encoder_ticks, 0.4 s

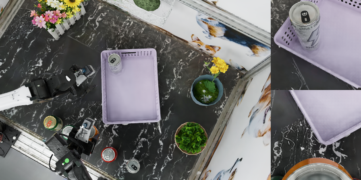R joints 69 74 63 -63 37 62, 186 -97 178, 64 0 -77, 5 -100 3, 66. L joints -39 97 76 -22 -7 -6, 382 17 182, 64 -37 -68, -50 -87 0, 78. Camera 216 -291 1483, 16 9 -98, 47 -88 0
2833,2890,2763,1336,2467,2757,66,1604,3149,2916,1796,1971,1982,78

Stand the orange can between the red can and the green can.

2931,2853,2734,1266,2538,2898,25,1619,3211,2979,1804,1956,1972,78
